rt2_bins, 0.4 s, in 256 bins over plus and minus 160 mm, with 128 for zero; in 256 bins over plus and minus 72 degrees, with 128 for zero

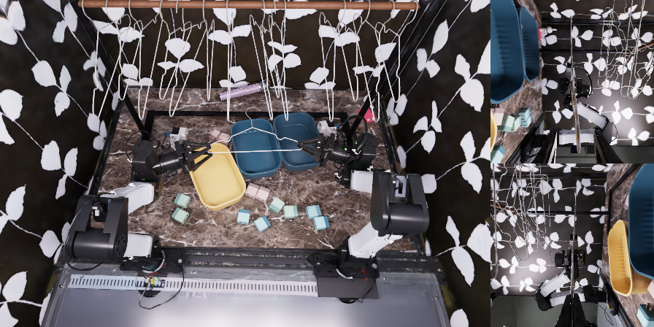R 323 -156 217, 25 97 2, -2 2 -100, 3. L 288 136 222, 36 -93 -1, 1 0 100, 36. Camera -170 9 961, 49 1 -87, 3 -100 0

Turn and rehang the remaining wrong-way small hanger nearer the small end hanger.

0 127 128 128 128 129 129 255 128 128 128 128 128 128 157
